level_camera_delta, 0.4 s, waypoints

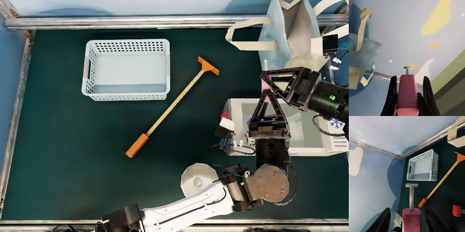R 198 487 228, -76 37 54, 51 85 14, 48. L 195 500 193, 2 -15 99, -50 -86 -12, 24. Camera 853, -1 96 29, 100 1 0

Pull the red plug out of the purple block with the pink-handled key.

R519486485498500500501 L496497497500500500476
